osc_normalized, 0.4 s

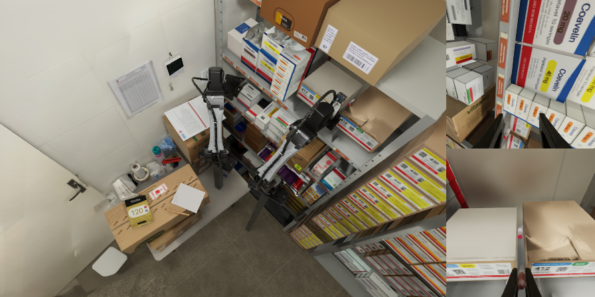R 266 -242 523, 93 -27 -25, -27 -96 1, 10. L 221 171 450, 88 -25 -40, 43 6 90, 39. Camera -493 -194 1407, 37 24 -90, 55 -84 0

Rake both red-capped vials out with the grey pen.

[0.261, -0.072, 0.002, 0.013, 0.039, 0.006, 1.00, 0.000, 0.000, 0.000, 0.000, 0.000, 0.000, 0.14]
